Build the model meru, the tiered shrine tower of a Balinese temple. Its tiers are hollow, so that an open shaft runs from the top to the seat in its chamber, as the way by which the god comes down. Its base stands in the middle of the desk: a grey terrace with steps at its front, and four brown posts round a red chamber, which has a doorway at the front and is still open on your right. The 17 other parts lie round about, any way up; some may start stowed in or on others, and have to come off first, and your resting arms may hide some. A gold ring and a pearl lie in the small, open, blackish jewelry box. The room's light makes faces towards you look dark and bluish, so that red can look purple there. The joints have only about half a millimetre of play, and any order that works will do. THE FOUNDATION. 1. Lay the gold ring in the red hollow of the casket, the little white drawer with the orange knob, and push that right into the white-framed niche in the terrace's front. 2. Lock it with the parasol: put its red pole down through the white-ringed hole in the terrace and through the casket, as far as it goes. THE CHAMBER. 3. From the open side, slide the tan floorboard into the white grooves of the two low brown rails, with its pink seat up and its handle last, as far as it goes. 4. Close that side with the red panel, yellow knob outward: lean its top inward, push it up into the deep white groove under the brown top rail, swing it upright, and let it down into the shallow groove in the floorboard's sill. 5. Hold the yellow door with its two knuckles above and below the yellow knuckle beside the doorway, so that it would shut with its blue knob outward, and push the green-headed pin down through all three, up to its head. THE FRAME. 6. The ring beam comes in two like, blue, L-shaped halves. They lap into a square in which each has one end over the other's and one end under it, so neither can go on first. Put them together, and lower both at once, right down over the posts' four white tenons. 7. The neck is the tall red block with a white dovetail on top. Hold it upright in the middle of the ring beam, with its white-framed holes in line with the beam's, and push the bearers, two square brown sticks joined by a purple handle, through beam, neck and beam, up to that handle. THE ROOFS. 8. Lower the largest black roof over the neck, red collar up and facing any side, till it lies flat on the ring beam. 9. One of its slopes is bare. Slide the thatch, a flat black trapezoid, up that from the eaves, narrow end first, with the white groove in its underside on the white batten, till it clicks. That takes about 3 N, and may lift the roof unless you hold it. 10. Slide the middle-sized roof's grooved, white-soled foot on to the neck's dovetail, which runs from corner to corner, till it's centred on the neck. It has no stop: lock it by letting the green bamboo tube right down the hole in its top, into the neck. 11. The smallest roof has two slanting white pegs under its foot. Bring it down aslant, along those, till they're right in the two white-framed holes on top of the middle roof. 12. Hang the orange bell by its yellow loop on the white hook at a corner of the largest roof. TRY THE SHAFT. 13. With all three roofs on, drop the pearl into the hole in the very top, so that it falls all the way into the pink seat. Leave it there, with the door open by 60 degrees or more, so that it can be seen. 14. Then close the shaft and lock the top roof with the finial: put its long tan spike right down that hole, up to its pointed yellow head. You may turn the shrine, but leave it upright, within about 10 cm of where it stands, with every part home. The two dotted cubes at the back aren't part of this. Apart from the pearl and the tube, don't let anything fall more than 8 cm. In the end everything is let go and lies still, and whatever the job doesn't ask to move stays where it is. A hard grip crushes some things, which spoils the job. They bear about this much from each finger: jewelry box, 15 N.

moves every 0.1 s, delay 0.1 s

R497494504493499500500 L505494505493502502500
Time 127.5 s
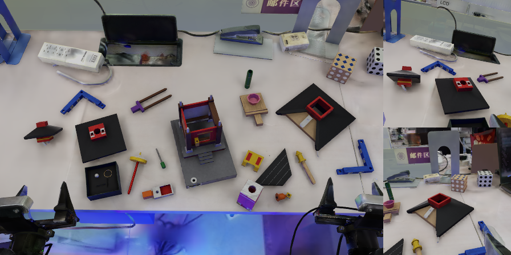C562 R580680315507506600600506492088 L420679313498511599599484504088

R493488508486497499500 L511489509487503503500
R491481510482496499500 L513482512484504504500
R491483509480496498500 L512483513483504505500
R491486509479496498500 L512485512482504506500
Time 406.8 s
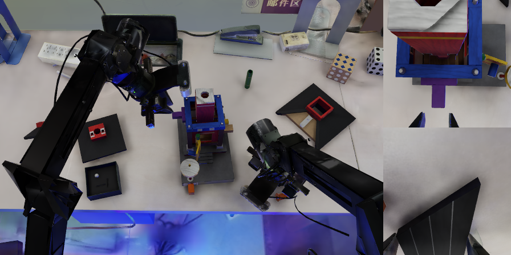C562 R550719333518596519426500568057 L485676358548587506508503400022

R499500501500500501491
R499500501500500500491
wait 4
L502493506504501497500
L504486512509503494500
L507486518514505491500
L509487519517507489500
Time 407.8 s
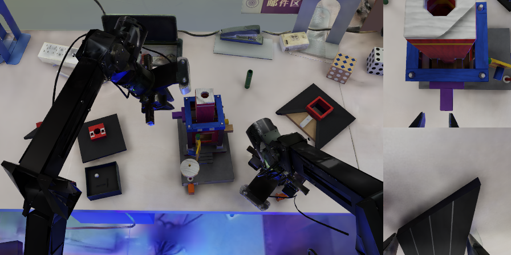C562 R549719333518597519426500568057 L486674361553584511505510401022

L511488518519508488500
L511489517520508489500
L510488514520508489500
L508487512520509490500
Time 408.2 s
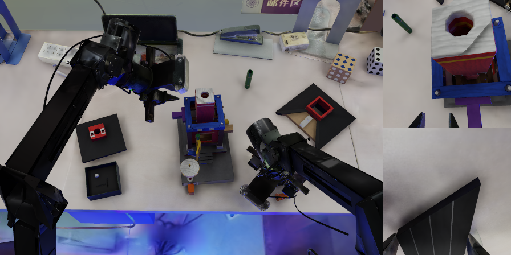C562 R549719333518597519426500568057 L490673366566572522499530405022

R500489499 L506487509521509490500
R500478500 L505488506522508491500
R496467500501497500490 L505488502520507492500
R491463500501495500490 L504487501517506493500
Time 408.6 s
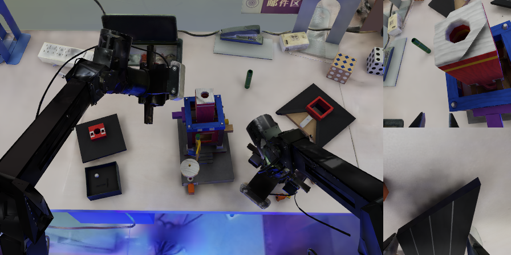C562 R548712334517597520426500567057 L491672368575559530494551414022

R489463499501494499490 L502488500516506494500
R485465499501491498490 L501490497515505495500
R482467498502489498490 L500491495515505495500
R481467498502488497490 L500490495515505495500
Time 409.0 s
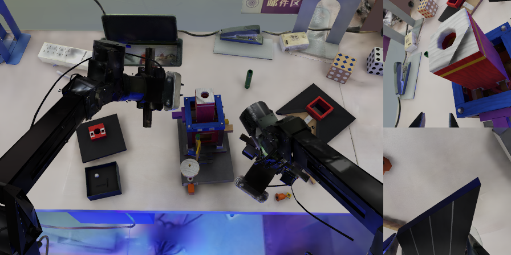C562 R541699334515596523419498559057 L492670366581549533492564424022

R490479499501493498490 L500491498511504496500
R488481498502491497490 L500492496512504496500
R482478496503488497490 L499493491514504496500
R477476497503487498490 L499491490515505496500
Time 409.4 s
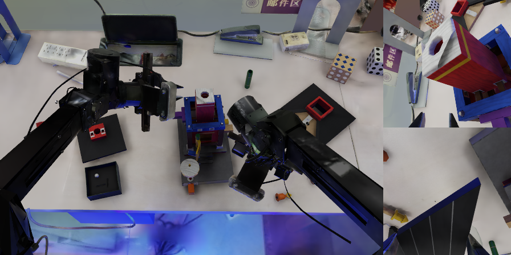C562 R534690334513595527412499547057 L491670364585541534492574433022

R477476496503487498490 L498490489516505496500
R476476494504486497490 L497492486517505495500
R479480493503487497490 L497492487515504496500
R479480492503487497490 L497491486516505496500
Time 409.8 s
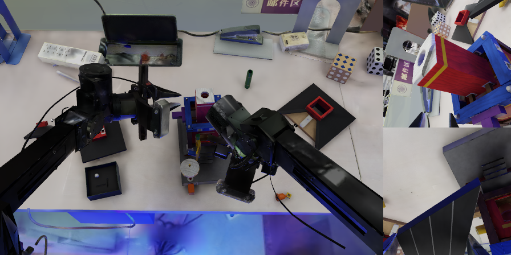C562 R524681331508594533405498531057 L490669358589531535492584447022

R478478491504486496490 L496492483517505496500
R479481491504487497490 L497494484515504497500
R480482490504486497490 L497493481516504497500
R479481488504485497490 L495494478518505497500
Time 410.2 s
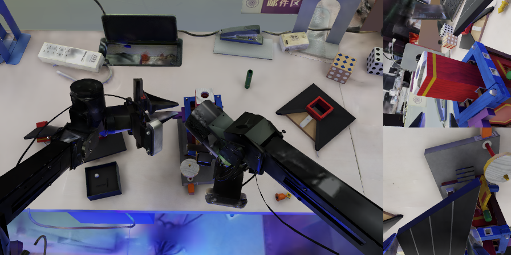C562 R515674327504593538401499513057 L489668351592521534492592462022

R481482489504487498490 L496494481516504497500
R480485487504487497490 L495494478516504497500
R478486484505485497490 L494495473518504497500
R482490486504488498490 L495495478515503498500
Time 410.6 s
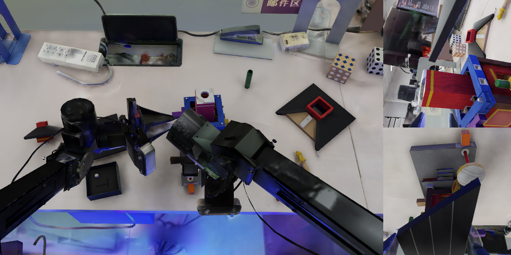C562 R505668321498591542400501494057 L487668342594512530494598481022

R486497488505489498490 L495495477516503498500
R486502488505489498490 L494497471518504498500
R488502490505491499490 L495498476515503498500
R495499498504496500490 L496497480513502498500
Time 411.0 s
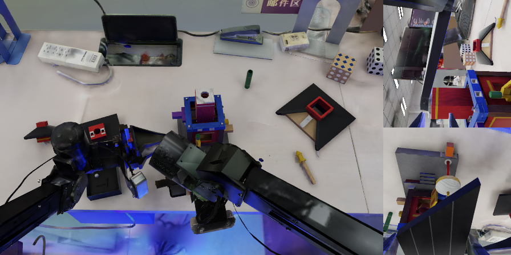C562 R499670315494590543402503480057 L486668332596505526496600498022

R500496503503500501490 L496498481512501498500
R501496504 L497498480512502499500
R501496503 L498497484510501499500
R501497503 L498498488508501499500
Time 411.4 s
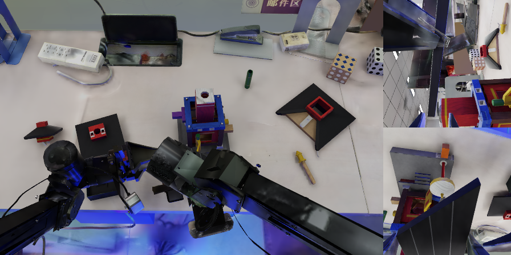C562 R499670315493589544402503479057 L484668324597500524497599511022

R502497503 L501499491506500499500
R502497503 L503498493506500499500
R501498502 L504498494505499499500
L503499495505499499500
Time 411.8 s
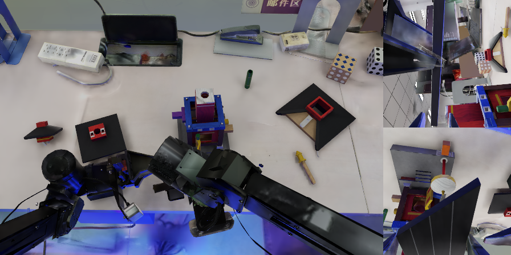C562 R499669316493589546402503480057 L485668320598498521498599517022

L503499496505499499500
L503499497504499499500
L502500499502498500500
hold
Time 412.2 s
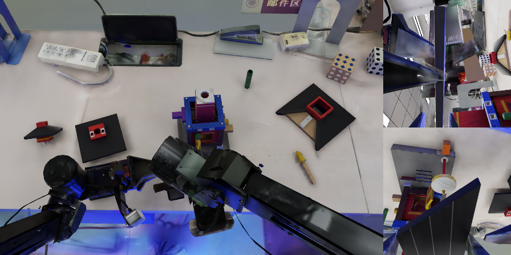C562 R499669316493589546402503480057 L486668318598496520499598521022

L499500502
L499500503
L500500502
hold
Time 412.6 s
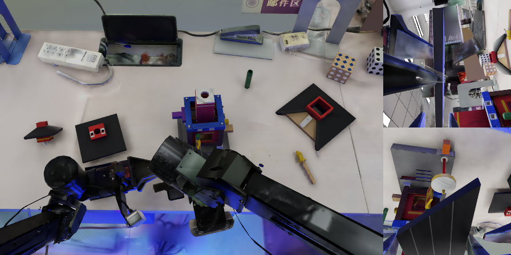C562 R499669316493589546402503480057 L486668319598497521499598522022

hold
hold
hold
L506500502
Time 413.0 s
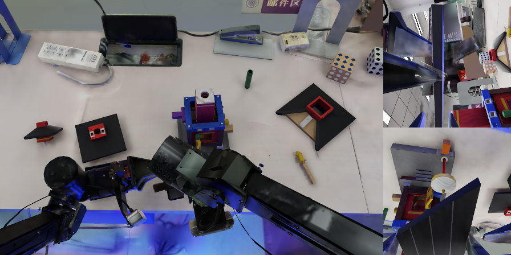C562 R499669316493589546402503480057 L486668319598497522499598522022

L512499503
L511499504
L509499504
L508499503
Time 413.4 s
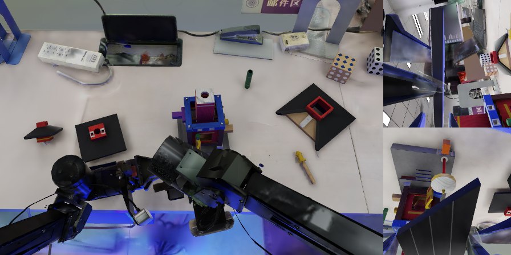C562 R499669316493589546402503480057 L490667319598497521499598521022

L508499503
L508500503
L507500503
L507500503
